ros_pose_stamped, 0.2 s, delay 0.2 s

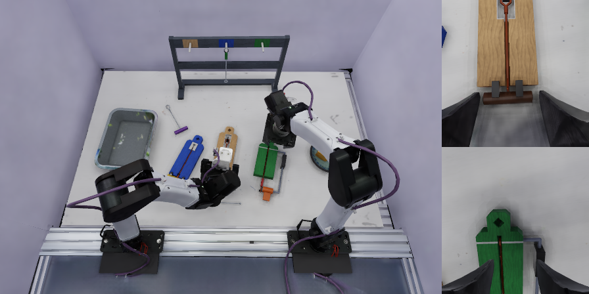R 327 -183 78, 34 -10 -93, -24 -97 2, 54. L 237 16 21, 83 -16 -54, -19 -98 0, 73. Camera -148 8 966, 46 1 -89, 0 -100 -1
right_pose: {position: {x: 0.3274, y: -0.1833, z: 0.0785}, orientation: {x: 0.977, y: -0.115, z: 0.179, w: 0.029}}
right_gripper: {position: 0.0536}
left_pose: {position: {x: 0.2370, y: 0.0157, z: 0.0207}, orientation: {x: 0.873, y: -0.082, z: 0.479, w: 0.044}}
left_gripper: {position: 0.0732}

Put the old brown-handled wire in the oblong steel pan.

right_pose: {position: {x: 0.3325, y: -0.1282, z: 0.0833}, orientation: {x: 0.986, y: -0.117, z: 0.116, w: 0.022}}
right_gripper: {position: 0.0527}
left_pose: {position: {x: 0.2371, y: 0.0157, z: 0.0208}, orientation: {x: 0.873, y: -0.082, z: 0.479, w: 0.045}}
left_gripper: {position: 0.0741}
